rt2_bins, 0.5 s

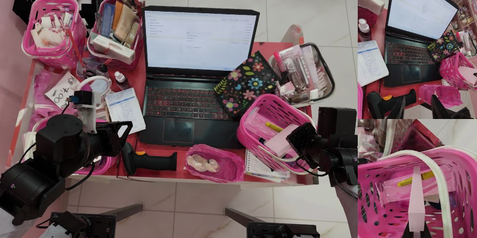R 276 -311 167, 38 0 -93, -71 -65 -29, 7. L 272 147 272, 61 -45 -65, -10 -86 51, 37. Camera 125 -13 860, 28 4 -96, 4 -100 -3

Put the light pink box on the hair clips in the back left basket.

0 128 132 174 136 117 131 252 133 124 130 89 147 143 154
